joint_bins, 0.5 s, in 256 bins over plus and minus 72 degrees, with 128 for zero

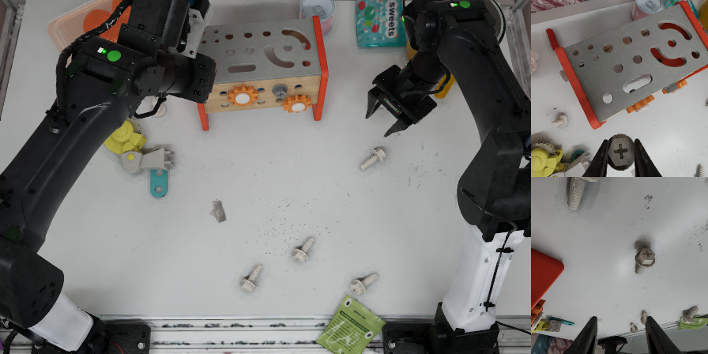R joints 7 125 113 -86 -18 54, 383 -207 114, -18 30 -94, -75 -66 -6, 43. L joints -23 101 96 -50 5 -5, 416 106 222, 47 -30 -83, -37 -92 12, 22. Camera 12 10 876, 33 -1 -94, 0 -100 1

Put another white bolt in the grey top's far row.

122 127 120 134 128 128 121 127 134 133 141 127 132 0
